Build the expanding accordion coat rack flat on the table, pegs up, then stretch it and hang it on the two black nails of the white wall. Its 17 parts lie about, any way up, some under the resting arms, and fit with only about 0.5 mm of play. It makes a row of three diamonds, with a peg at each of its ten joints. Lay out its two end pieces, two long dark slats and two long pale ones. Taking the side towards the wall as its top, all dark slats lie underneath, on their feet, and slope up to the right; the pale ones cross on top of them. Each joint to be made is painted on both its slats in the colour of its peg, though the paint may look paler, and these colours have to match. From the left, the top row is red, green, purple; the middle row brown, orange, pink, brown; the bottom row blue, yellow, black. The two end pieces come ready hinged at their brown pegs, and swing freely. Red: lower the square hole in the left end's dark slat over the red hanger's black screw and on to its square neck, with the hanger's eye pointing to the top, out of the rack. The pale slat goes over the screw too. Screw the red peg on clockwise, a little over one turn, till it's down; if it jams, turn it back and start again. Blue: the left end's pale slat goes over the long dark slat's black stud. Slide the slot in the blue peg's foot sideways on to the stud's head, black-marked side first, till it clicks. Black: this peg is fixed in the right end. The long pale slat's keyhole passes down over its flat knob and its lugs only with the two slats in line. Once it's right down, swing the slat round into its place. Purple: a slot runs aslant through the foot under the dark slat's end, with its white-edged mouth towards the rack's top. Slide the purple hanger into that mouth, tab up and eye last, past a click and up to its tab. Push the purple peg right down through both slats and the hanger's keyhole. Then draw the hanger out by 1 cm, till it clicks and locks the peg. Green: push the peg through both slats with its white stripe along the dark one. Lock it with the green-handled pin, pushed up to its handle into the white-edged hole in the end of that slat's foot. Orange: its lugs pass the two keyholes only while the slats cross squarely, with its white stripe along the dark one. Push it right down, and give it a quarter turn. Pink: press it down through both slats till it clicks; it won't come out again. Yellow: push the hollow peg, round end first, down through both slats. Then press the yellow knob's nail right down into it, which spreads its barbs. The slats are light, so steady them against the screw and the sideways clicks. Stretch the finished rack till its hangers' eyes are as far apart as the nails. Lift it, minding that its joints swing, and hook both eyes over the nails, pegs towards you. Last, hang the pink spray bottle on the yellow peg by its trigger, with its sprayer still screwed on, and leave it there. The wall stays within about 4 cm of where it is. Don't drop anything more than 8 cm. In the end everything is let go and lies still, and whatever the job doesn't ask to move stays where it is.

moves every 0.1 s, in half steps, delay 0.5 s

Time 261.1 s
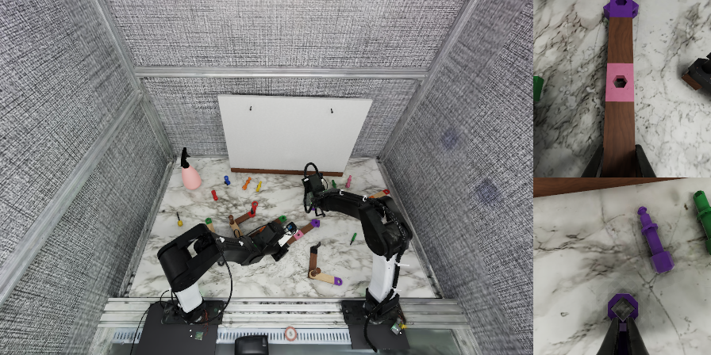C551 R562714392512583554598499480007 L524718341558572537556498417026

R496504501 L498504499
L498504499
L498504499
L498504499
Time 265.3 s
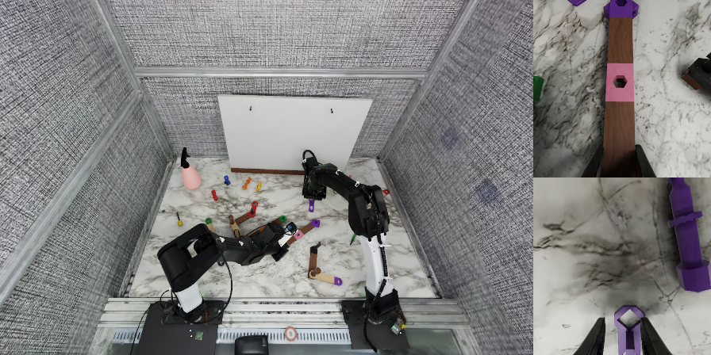C551 R560719394503599513598500482031 L524718341558572537556498417026

R503500495 L498502499
L498504499
L498504499
L498504499
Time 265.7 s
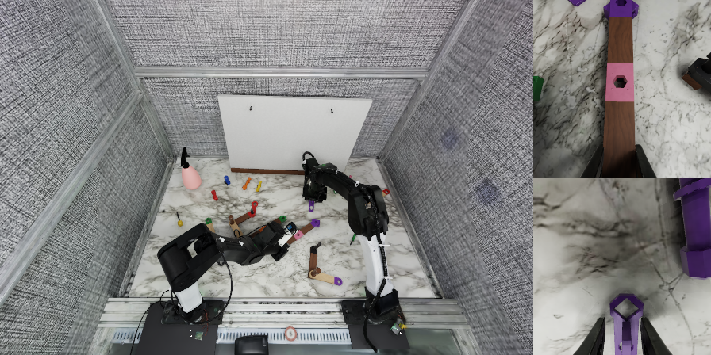C551 R560719392502600509598499482031 L524718341558572537556498417026

L498504499
L498504499
L498504499
R500500502500500500495 L498504499
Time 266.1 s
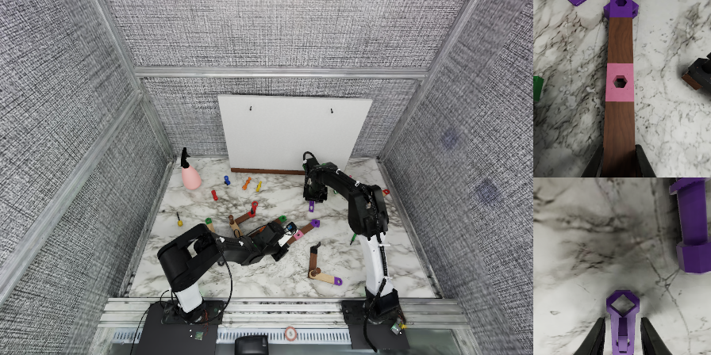C551 R561719391503600507598499482031 L524718341558572537556498417026

R500500502500500500495 L498506499
R500500500500500500495 L498508499
R500500500500500500495 L498508499
R502500500500500500495 L498510499
R500500498500500500495 L498512499
R500500500500500500495 L498512499
R501500498500500500495 L498512499
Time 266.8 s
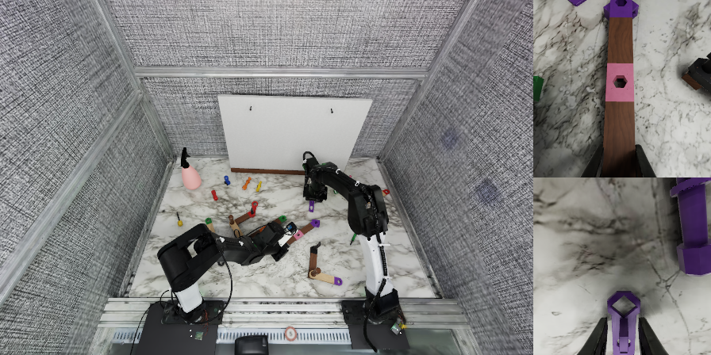C551 R561719392502600507598499482027 L524718341558572537556498417026

R500500500500500500495 L498512499
R500500500500500500495 L498512499
R500500500500500500495 L498512499
R502500500500500500495 L498512499
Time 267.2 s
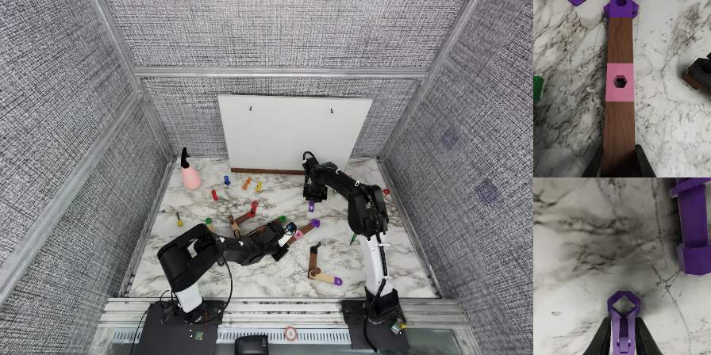C551 R561719392502600507598499482019 L524718341558572537556498417026

R500500500500500500495 L498512499
R500500500500500500495 L498512499
R500500500500500500495 L498512499
R500500500500500500495 L498512499
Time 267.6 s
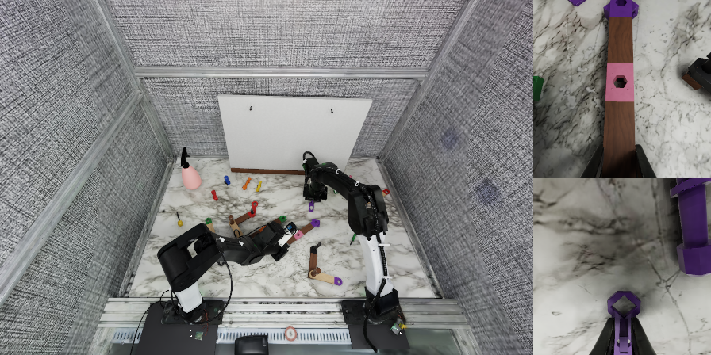C551 R561719392502600507598499482014 L524718341558572537556498417026

R500500500500500500495 L498512499
R500500498500500500495 L498512499
R500500498500500500508 L498512499
R501492498 L498512499
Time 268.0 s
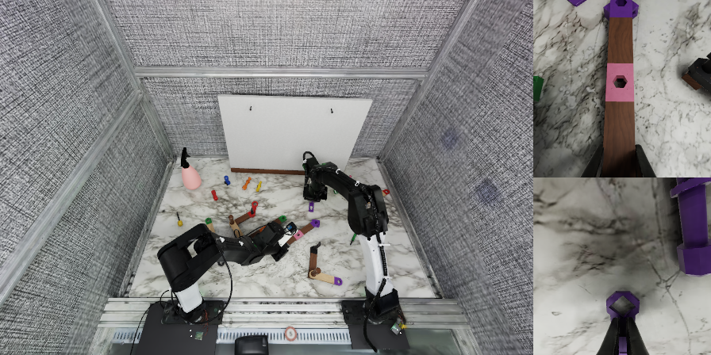C551 R561719392502600507598499482006 L524718341558572537556498417026

R501482498 L498512499
R507484486 L498512499
R512484474 L498512499
R514484465 L498512499
R515484461 L498512499
R513484470 L498512499
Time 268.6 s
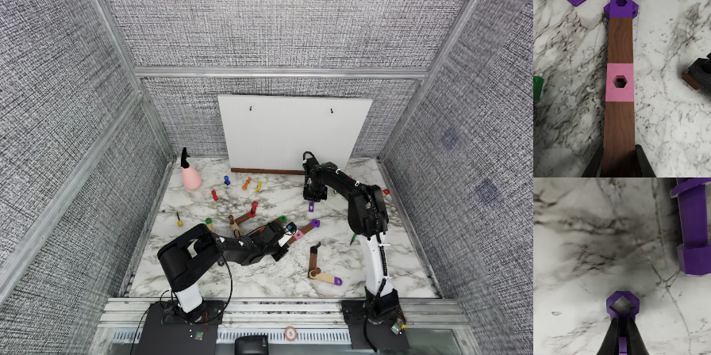C551 R561719392502600507598499482007 L524718341558572538556498417026

R508484482 L498512499
R504484484 L498512499
R504484484 L498512499
R503484479 L498512499
R503484481 L498512499
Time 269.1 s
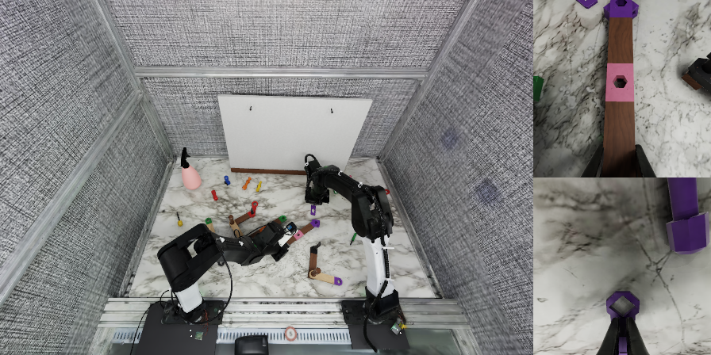C551 R563719387503600507598499482007 L524718341558572538556498417026

R499486482 L498512499
R497488482 L498512499
R496488485 L498512499
R497488486 L498512499
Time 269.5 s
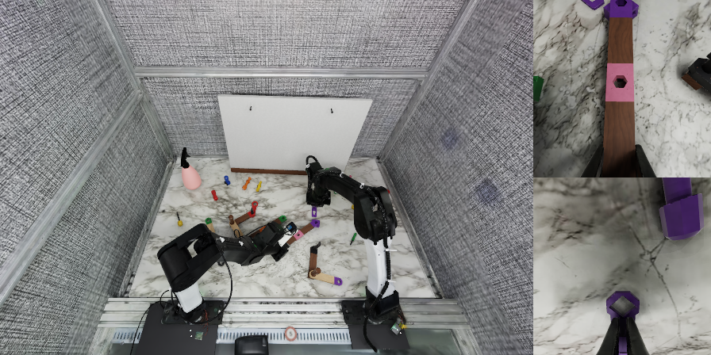C551 R564719385503600507598499482007 L524718341558572538556498417026

R498488490 L498512499
R499486490 L498512499
R499486490 L498512499
R499488490 L498512499
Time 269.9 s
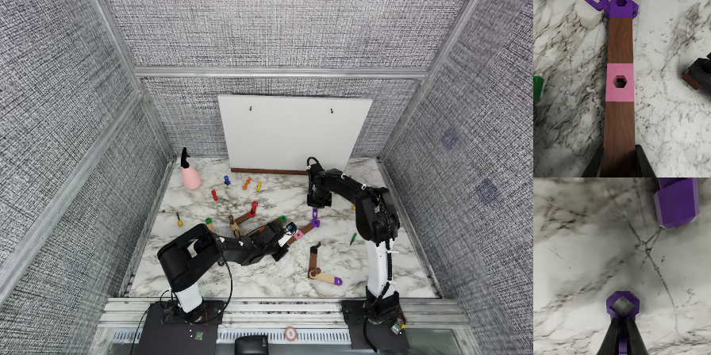C551 R564719383502600507598499482007 L524718341558572538556498417026

R498488492 L498512499
R497488497 L498512499
R496488501 L498512499
R497488503 L498512499
R497492503 L498512499
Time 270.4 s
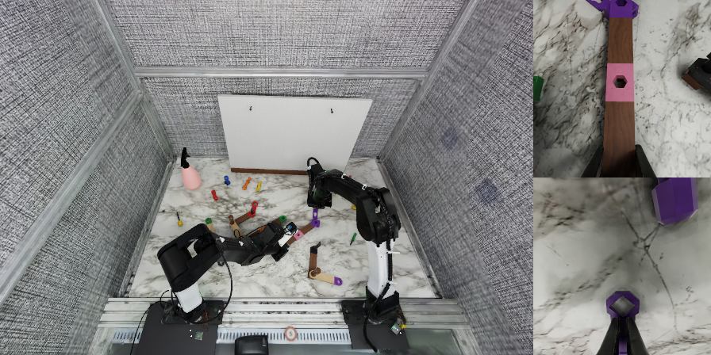C551 R564719382503600507598499482007 L524718341558572538556498417026

R497494503 L498512499
R497498503 L498512499
L498512500
L498512500
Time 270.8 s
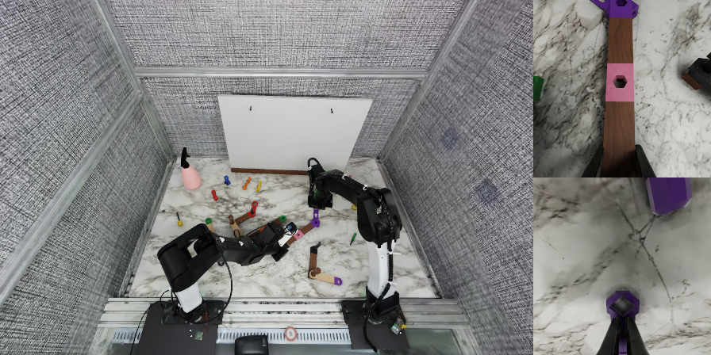C551 R565718381503600507598499482007 L524718341558572538556498417026

L498512499
L498512500
R500498500 L498512499
R500496500 L498512499
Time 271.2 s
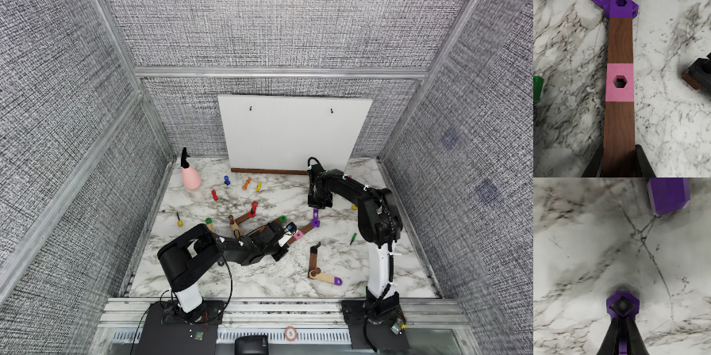C551 R564717381502600507598499482007 L524718341558572538556498417026

R500494498 L498512500
R500494498 L498510499
R499494496 L498512499
R499494494 L498512499
R499496494 L498512500
R500500494 L498512500
R503502495 L498512499
R503504495 L498512499
R503504495 L498512499
R503502495 L498512499
L498510500
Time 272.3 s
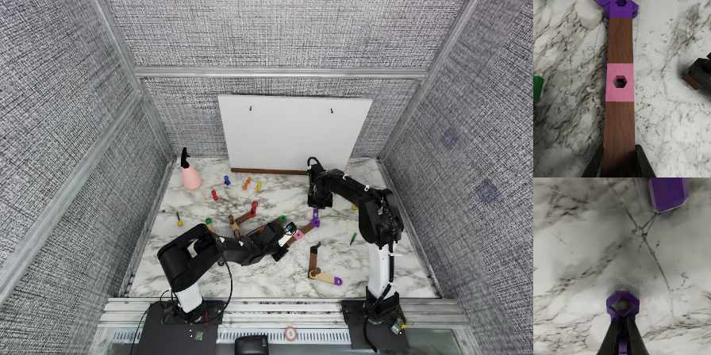C551 R564716381502600508598499482007 L524718341558572538556498417026

L498512500
L498512499
L498512499
L498512500
L498512499
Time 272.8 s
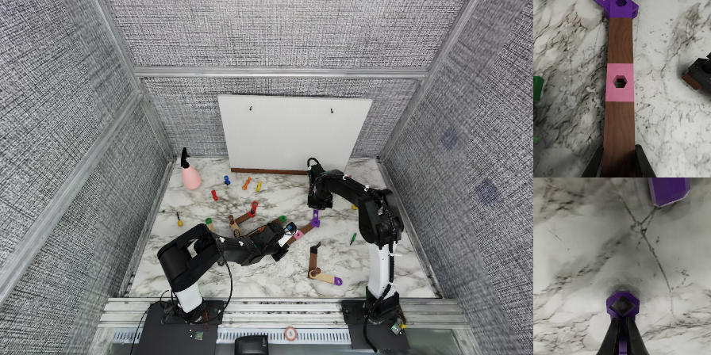C551 R564717380503600507598499482007 L524718341558572538556498417026

L498512500
R500502500 L498512500
R500504500 L498512499
R499504496 L498512499
R499504494 L498510500
R496500493 L498512499
R496500493 L498512499
R496500491 L498510500
R495502489 L498512499
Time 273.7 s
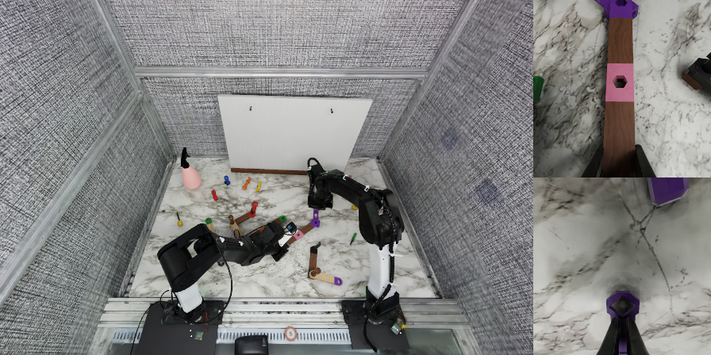C551 R564717380503600507598499482007 L524718341558572538556498417026

R496502493 L498512499
R497502497 L498512500
L498510500
L498512500
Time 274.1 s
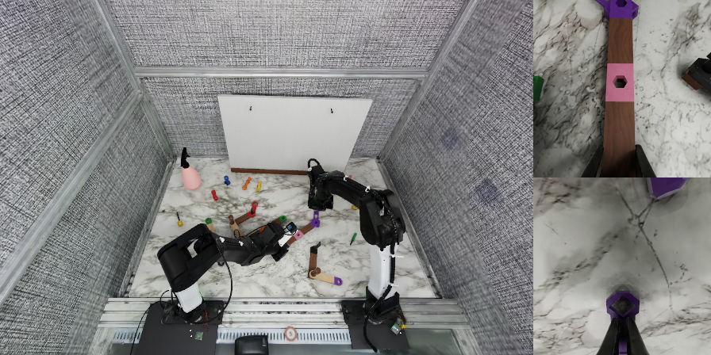C551 R564717379502600507598499482007 L524718341558572538556498417026

L498512500
L498510500
L498510500
L498510500
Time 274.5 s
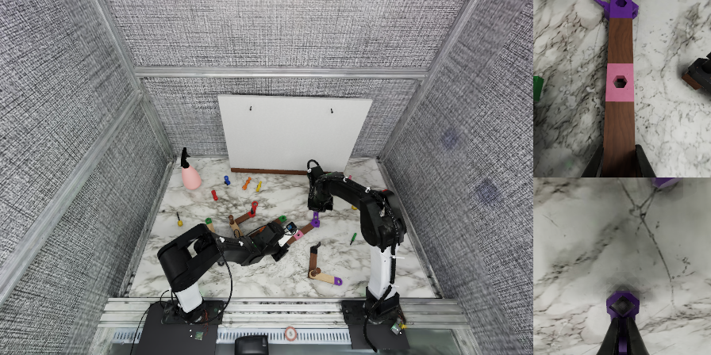C551 R564717377503600507598499482007 L524718341558572538556498417026

L498512500
L498510499
L498510499
L498510500
L498510500
R500502498 L498510500
R498502492 L498512499
R497502488 L498510500
R498502484 L498510500
R497500480 L498510499
R496500478 L498510499
R496500478 L498510499
R497500480 L498510499
R498500484 L498510500
R499498490 L498510499
R498498492 L498510500
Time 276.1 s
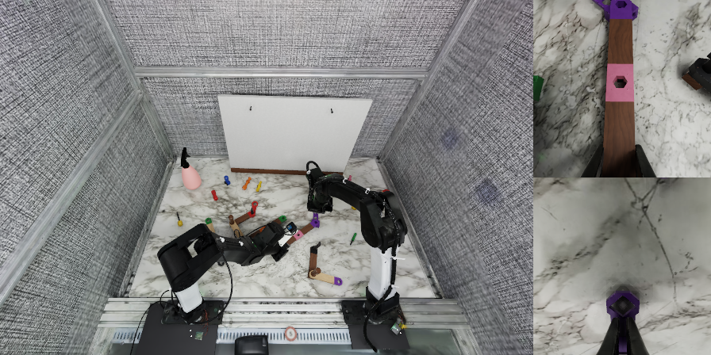C551 R563717376503600508598498482007 L524718341558572538556498417026

R498498492 L498510500
R500498492 L498510499
R500498492 L498510499
R498498492 L498510499
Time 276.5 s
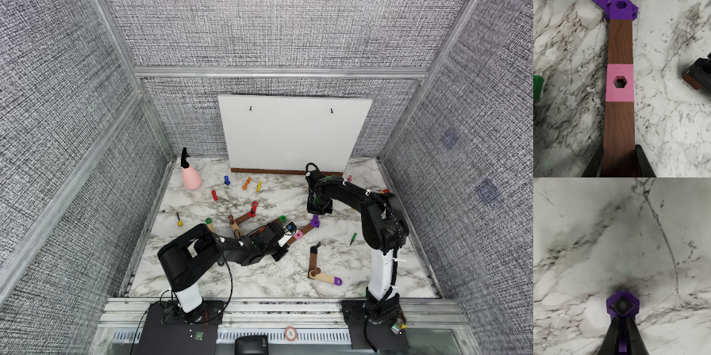C551 R563717374503600508598498482007 L524718341558572538557498418026

R499498494 L498510500
R499498494 L498510499
R499498496 L498510499
L498510499
L498510499
L498510499
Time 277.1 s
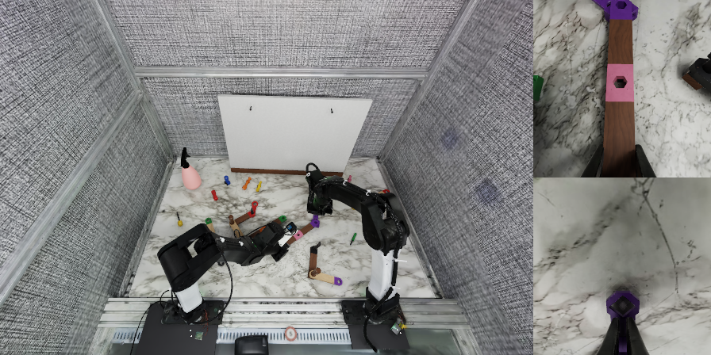C551 R563717374503600509598499482007 L524718341558572538557498418026

R498500492 L498510499
R497500488 L498510499
R497500482 L498510500
R497502480 L498510499
R495502479 L498510500
R496502483 L498510500
R496502485 L498510500
R494502485 L498510500
R494502485 L498510500
R495502487 L498510500
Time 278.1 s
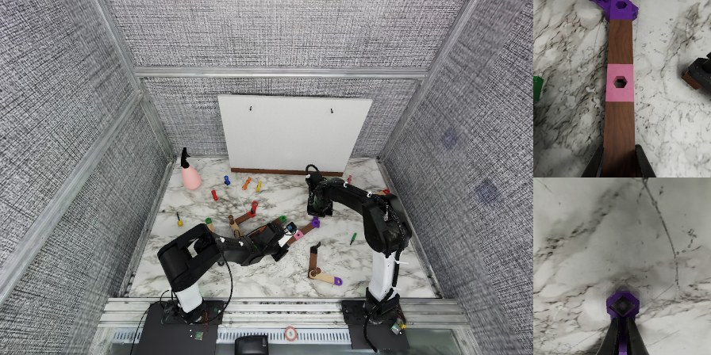C551 R563717372503600509598499482007 L524718341558572538556498417025

R495502487 L496510501
R495502487 L496510501
R495502487 L498510500
R495502487 L498510500
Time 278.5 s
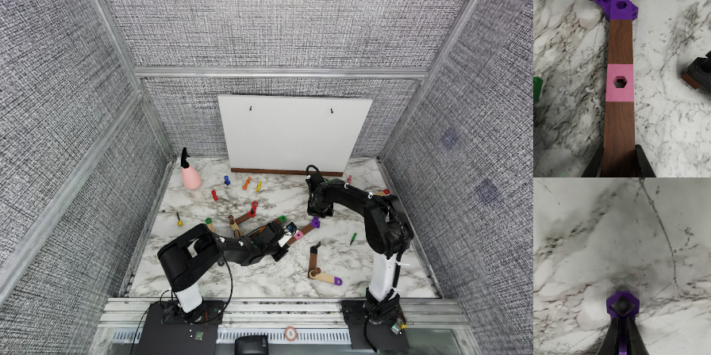C551 R563717371504599510598498481007 L524718341558572537555498417026

R495502487 L496510501
R495502487 L496510501
R495502487 L498510500
R495502489 L496510501
R495502489 L496510501
R495502489 L498510500
R495502489 L496510501
R493502489 L496510501
R495502489 L498510500
R495502489 L496510501
R495502489 L496510501
R495502489 L496510501
R495504495 L496510501
R494506500 L496510501
R493508496 L496510501
R492508492 L496510501
R492508485 L496510501
R491508482 L496510501
R490508476 L496510501
R487508474 L498510500
R486508477494496501500 L497510503
R484508479495496503500 L497510503
R485508481493496504500 L497510505
R485508481493494504500 L497510505
R483508482493494504500 L497510505498494500490
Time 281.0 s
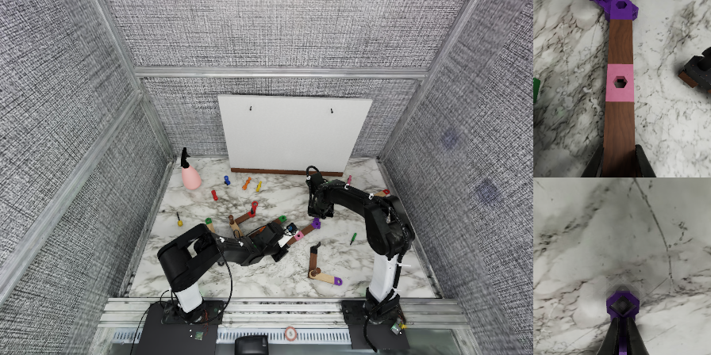C551 R564717370505599511598498480007 L524718340559572537554498416026

R483508482493494504500 L497510505498494500490
R483508482493494504500 L495510505498494500490
R483508482493494504500 L495510505498494500490
R483510482493494504500 L497510505498494500490
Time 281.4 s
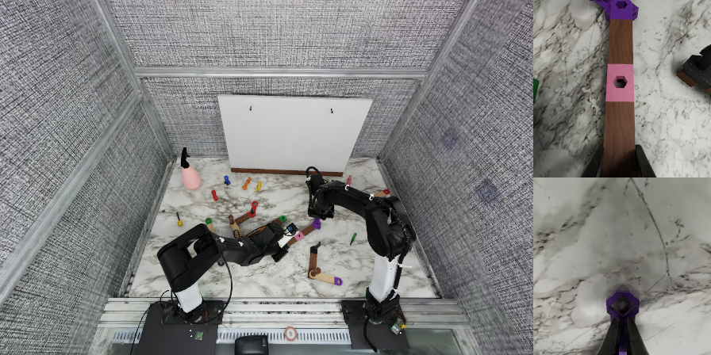C551 R564717370505599512598497479007 L524718340559572536554498416026

R483510482491494504500 L497510505498494500490
R483510482491494504500 L497510505498494500490
R483510482491494504500 L497510505498494500490
R483510482493494504500 L495510505498494500490
R485510483489494505500 L497510505498494500490
R487508483487492505500 L497510505498494500490
R488508485485492508500 L497510505498494500490
R490508484484490508500 L497510505498494500490
R490508486484490508500 L497510505496494501490
R497504503491492506500 L497510505
R496506499491494506500 L495510505
R495506497491494506500 L495510505498494500490
R495506495491494506500 L495510505498494500490
R494506491491494506500 L495510505498494500490
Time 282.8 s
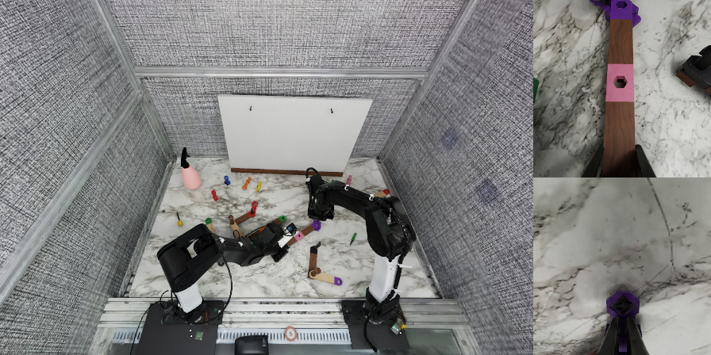C551 R563717367504600508598497481007 L524718340559572536554498416025

R494506491491494506500 L496510507498494500490
R494506491491494506500 L495510505498494500490
R494506491491494506500 L495510505498494500490
R494506491491494506500 L495510505498494500490
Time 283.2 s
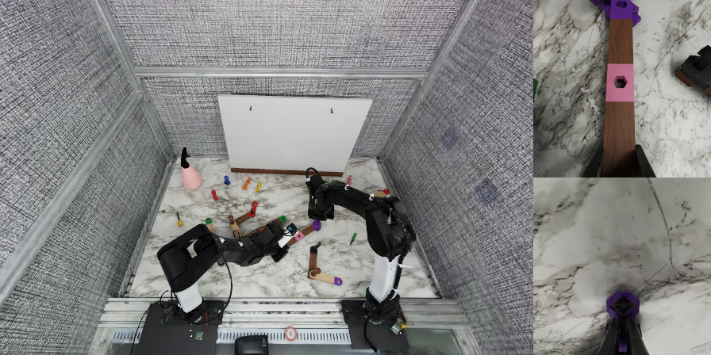C551 R564717367504600507598497481007 L524718340560572536554498416025

R494506491491494506500 L496510507498494500490
R494506491491494506500 L496510507498494500490
R494506491491494506500 L496510507498494500490
R494506491493494506500 L495510505498494500490
R494506491493494506500 L496510507498494500490
R494506491491494506500 L495510505498494500490
R494506491491494506500 L496510507498494500490
R494506491493494506500 L496510507498494500490
R494506491493494506500 L496510507498494500490
R494506491493494506500 L495510505498494500490
R497504495493494506524 L495510505498494500490
R498500499493496504524 L496510507498494500490
R504500509498498500514 L496510507
R510502522 L496510507
R510504524505502497500 L496510507
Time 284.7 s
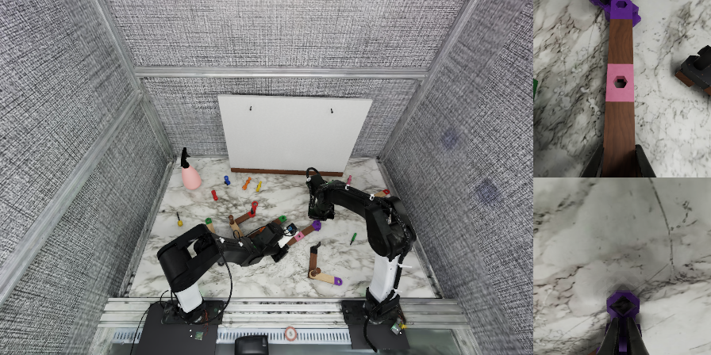C551 R564717367504600507598498482007 L524718340560572536554498416025

R510506524507504496500 L496510507
R511508526507504496500 L496510507
R511508528510504498500 L496510507
R511508526510504498500 L496510507
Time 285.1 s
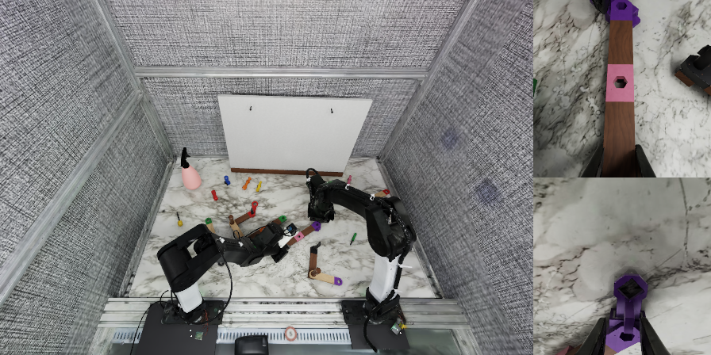C551 R562716364500600501599500486030 L524718340560572536554497416025

R511508526510504498500 L496510507
R509508527508504498500 L496510507
R508508523507504496500 L496510507
R507508521507502496500 L496510507
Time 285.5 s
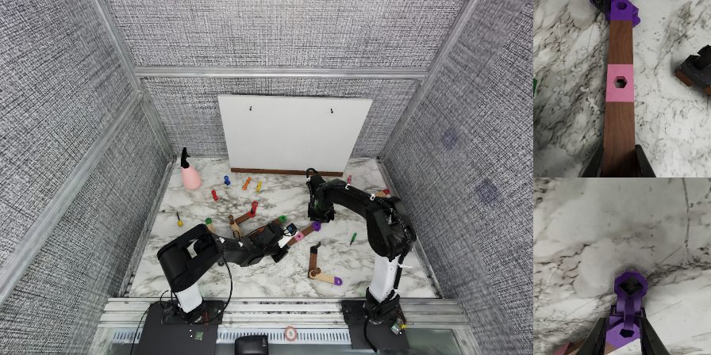C551 R562716364500600500599500486030 L524718340560572536554497416025

R506504517505502497500 L496510507
R505500513505502497500 L496510507
R503500514506502499500 L496510507
R503500514 L496510507
R503500512 L496510507
R505500511 L496510507
R503502505 L496510507
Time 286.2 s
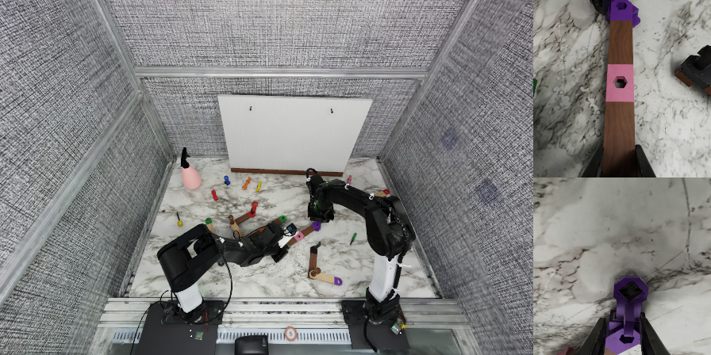C551 R562717364500600500599500486030 L524718340560572536554497416025

R505496495 L496510507
R503494489 L496510507
R503494487 L496510507
R501494487 L496510507
R501494489 L496510507
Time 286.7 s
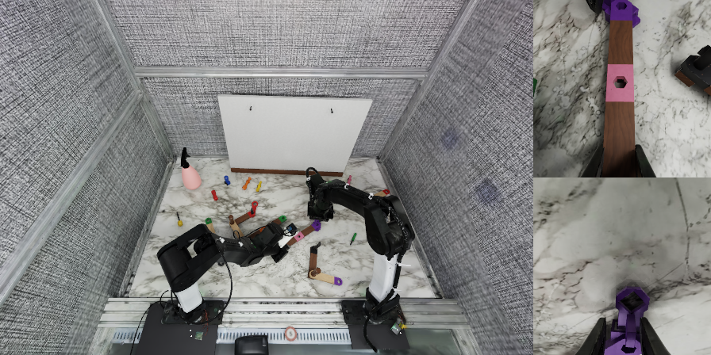C551 R562718367500600504599500485030 L524718340560572536554497416025

R500494492 L496510507
R499494494 L496510507
R499494496 L496510507
R498494499 L496510507
R498494500 L496510507
R498494500 L496510507
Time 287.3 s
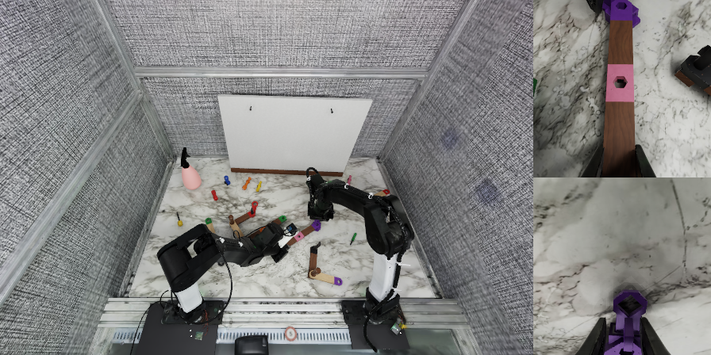C551 R562718367501600503599500485030 L524718340560572536554497416025

R498496500 L496510507
L496510507
L496510507
L496510507
L496510507
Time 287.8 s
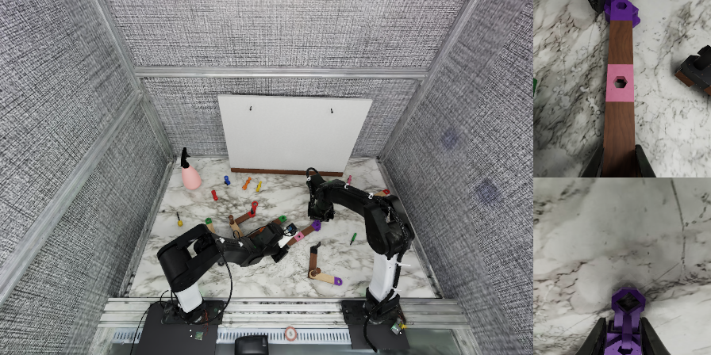C551 R563717366501600503599500485030 L524718340560572536554497416025

R500476498500500500514 L496510507
R500452498500500500514 L496510507
R497424495500500500508 L496510507
R493402498 L496510507
R495422497 L496510507
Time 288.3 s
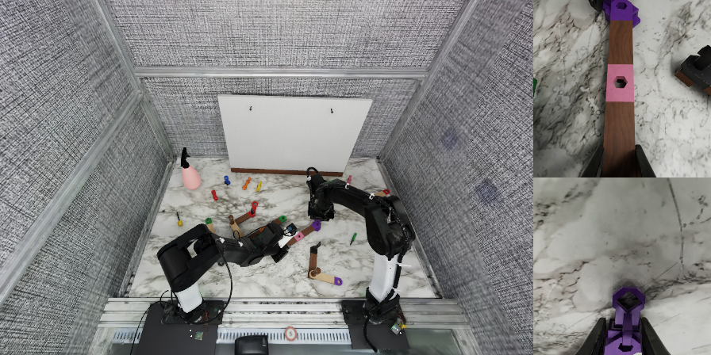C551 R562717367501600503599500485030 L524718340560572536554497416025

R494436469498500500500 L496510507
R492448444494500501500 L496510507
R490450438493500504500 L496510507
R489462426493500506500 L496510507
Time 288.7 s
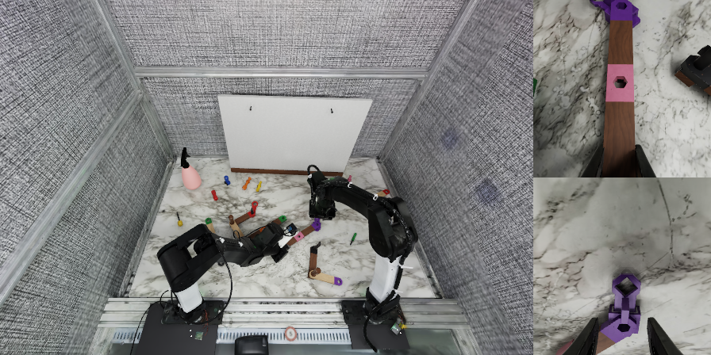C551 R562708366500600504599500484043 L524718340560572536554497416025

R489480416494502508500 L496510507497496505490
R488494414491502506500 L496510507497496505490
R483494416492502508500 L496508507497496505490
R481492418494504510500 L496508507496496507490
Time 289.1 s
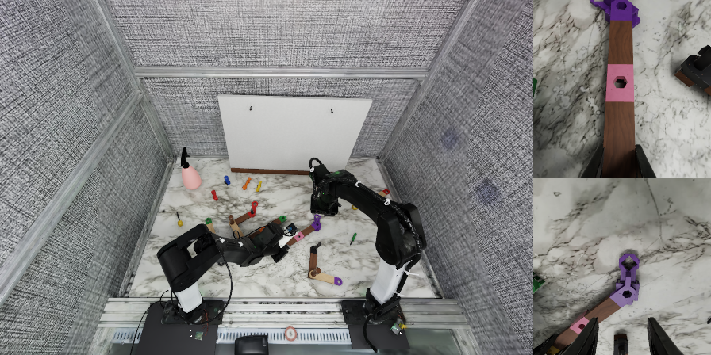C551 R561699363499600505599502484043 L524718340560572536554497416025

R482496422496504509500 L496508507496496507490
R482494422496504509500 L496508507495496505490
R480494423496506509500 L496508507497496505490
R483496424496506507500 L496508507497496505490
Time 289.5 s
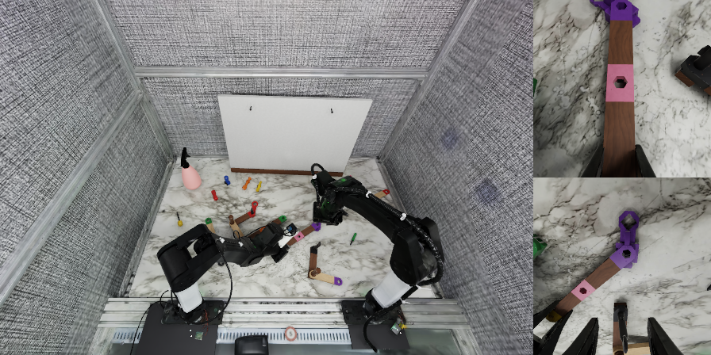C551 R560694348495600502599505484043 L524718340560572536554497416025

R484496420494506508500 L496508507497496505490
R484496422494506508500 L496508507497496505490
R487498425494506508500 L496508507497496505490
R490500447495506505500 L496508507497496505490
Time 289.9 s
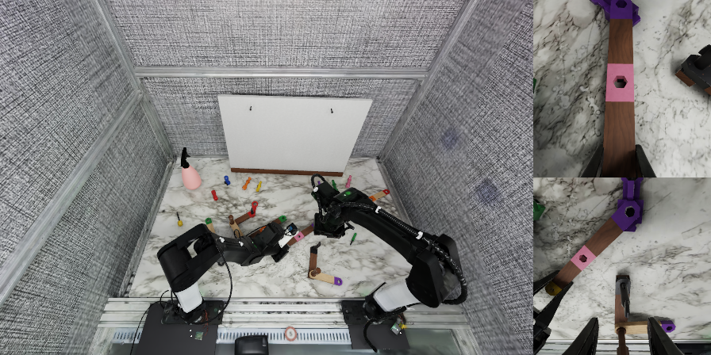C551 R558693335491600502598509484043 L524718340559573535554497416026

R493500456495506503500 L496508507499496504490
R493502463494506501500 L496508507499496504490
R492504461494504501500 L496508507499496504490
R493502465494504501500 L496508507497496505490
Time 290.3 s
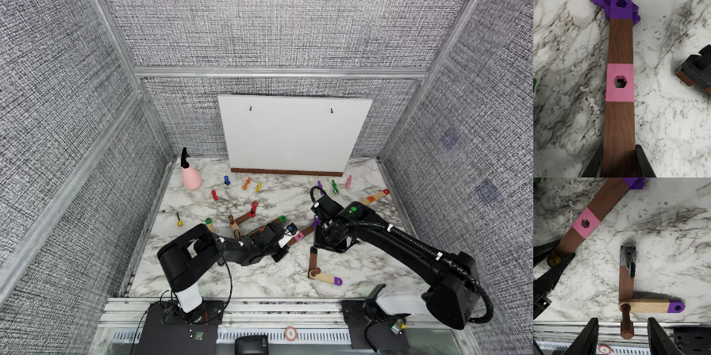C551 R555691321486599501598514483043 L524718340559573535554497416026

R495502472 L496508507497496505490
R496502476 L496508507499496504490
R496504478 L496508507499496504490
R496504478 L496508507499496504490
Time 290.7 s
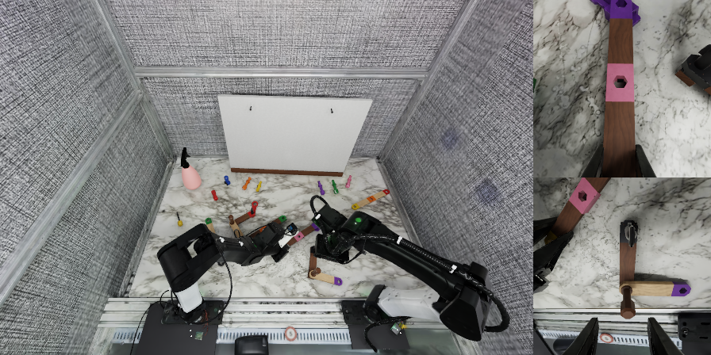C551 R555691315484599500597516481043 L524718340559573535554497416026

R497504480498502500500 L496508507499496504490
R498504484 L496508507499496504490
R500504492 L496508507499496504490
R497504497 L496508507499496504490
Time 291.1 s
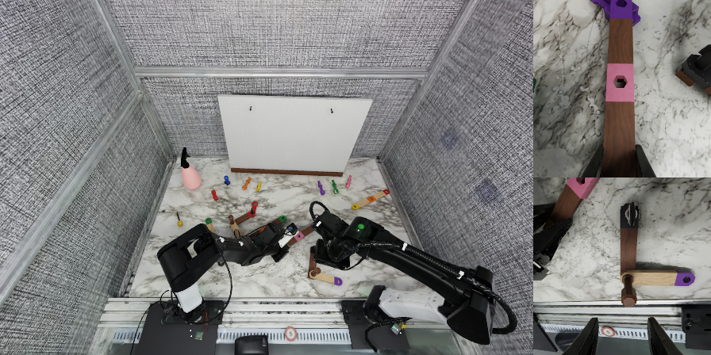C551 R554690311482598500596517480043 L524718340559573535554497416026

R498506499 L496508507499496504490
R498506499 L496508507499496504490
R498506499 L496508507499496504490
R500506500 L496508507499496504490
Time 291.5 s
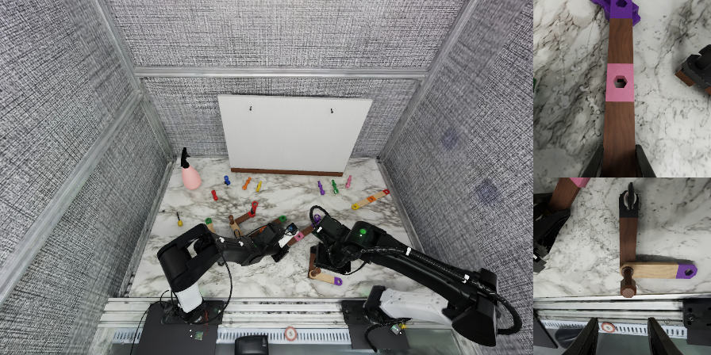C551 R554690308481598499596518479043 L524718340559573535554497416026

R500506500 L496508507499496504490
R500504502 L496508507499496504490
R499504502 L496508507499496504490
L496508507499496504490
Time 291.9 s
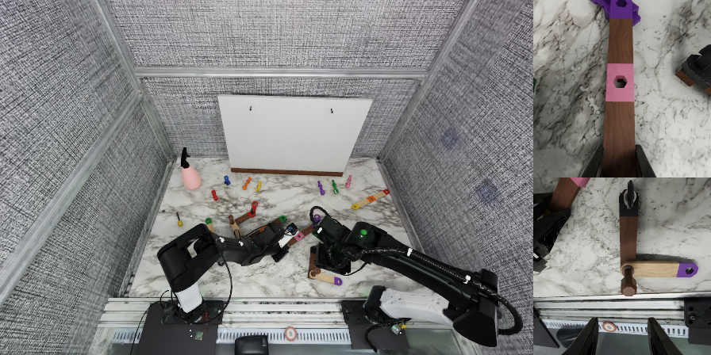C551 R554690307481598499596519479043 L524718340559573535554497416026

L496508507499496504490
L496508507499496504490
L496508507499496504490
R497522503502500500495 L496508507499496504490
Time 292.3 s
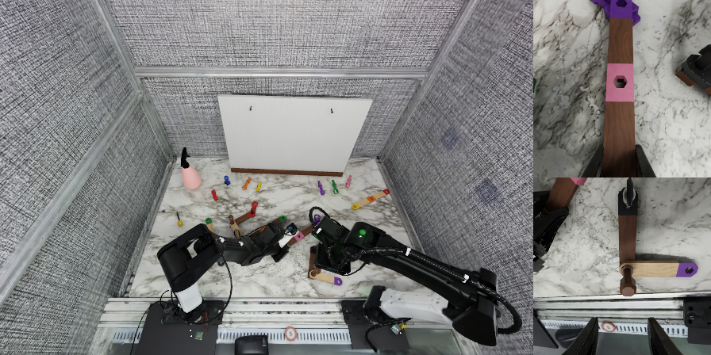C551 R554690307482598499596517479043 L524718340559573535554497416026

R497540503502500500495 L496508507499496504490
R496546501 L496508507499496504490
R493540504 L496508507499496504490
R488530509507500502500 L496508507499496504490
R488526509507502502500 L496508507499496504490
